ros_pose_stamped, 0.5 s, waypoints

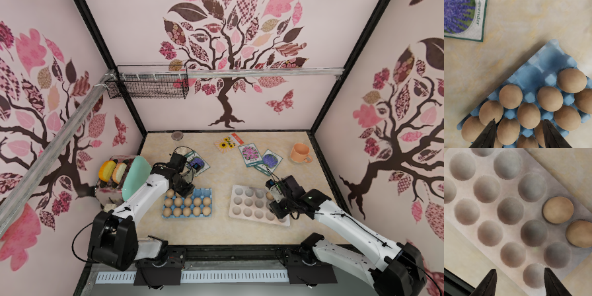R 176 -189 106, 29 22 -93, 55 -84 -3, 49. L 265 210 116, 27 -17 -95, -66 -75 -5, 50. Camera -131 43 888, 64 0 -77, -1 -100 -1
right_pose: {position: {x: 0.1761, y: -0.1892, z: 0.1059}, orientation: {x: -0.942, y: -0.277, z: -0.174, w: 0.068}}
right_gripper: {position: 0.0488}
left_pose: {position: {x: 0.2647, y: 0.2103, z: 0.1158}, orientation: {x: 0.923, y: -0.350, z: 0.156, w: 0.032}}
left_gripper: {position: 0.0503}

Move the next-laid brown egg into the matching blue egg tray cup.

right_pose: {position: {x: 0.2616, y: -0.2007, z: 0.0830}, orientation: {x: -0.936, y: -0.291, z: -0.192, w: 0.043}}
right_gripper: {position: 0.0492}
left_pose: {position: {x: 0.1621, y: 0.1920, z: 0.1159}, orientation: {x: 0.968, y: -0.244, z: 0.053, w: 0.035}}
left_gripper: {position: 0.0493}
